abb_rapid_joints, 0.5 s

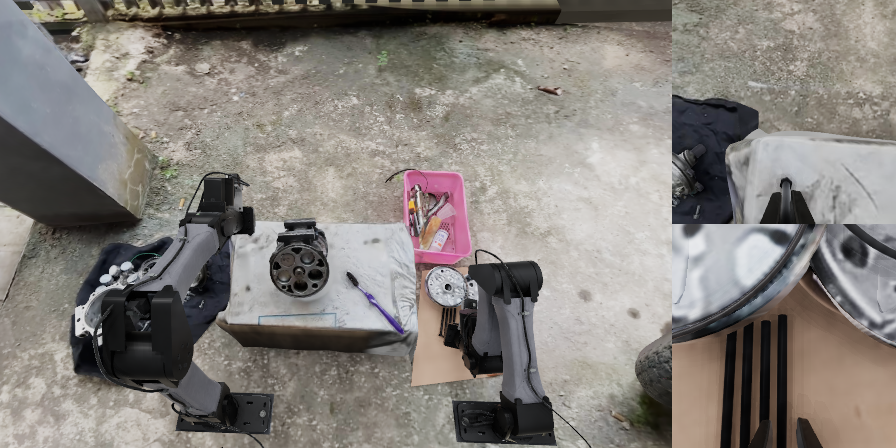R joints 6 157 21 73 7 15, 232 -302 36, 45 -8 -89, -20 -98 -1, 17. L joints 0 104 72 -26 0 -2, 452 321 326, 52 2 -85, 5 -100 0, 7. Camera 50 47 1106, 45 3 -89, 3 -100 -2
T_ROB_R: MoveAbsJ [6.1,156.9,21.0,72.6,7.4,15.3], vmax, fine, tool0;
T_ROB_R: g_MoveTo 16.7;
T_ROB_L: MoveAbsJ [0.5,104.3,72.1,-25.7,-0.4,-2.4], vmax, fine, tool0;
T_ROB_L: g_MoveTo 7.2;

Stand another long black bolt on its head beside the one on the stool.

T_ROB_R: g_MoveTo 15.9;
T_ROB_L: MoveAbsJ [-0.1,105.6,69.6,-21.3,-0.7,-3.9], vmax, fine, tool0;
T_ROB_L: g_MoveTo 0.5;
